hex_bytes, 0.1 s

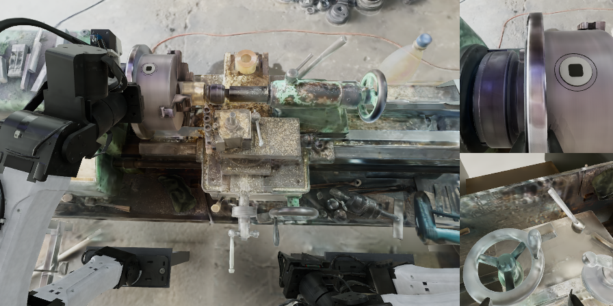R 130 668 -24, -24 83 51, -95 -31 6, 50. L -202 490 284, 3 72 69, 100 -1 -3, 13. Camera 1709, -1 95 31, 100 1 0

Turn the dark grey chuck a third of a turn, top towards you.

80080080080080080074773C7FF84D80F87E80EE5E
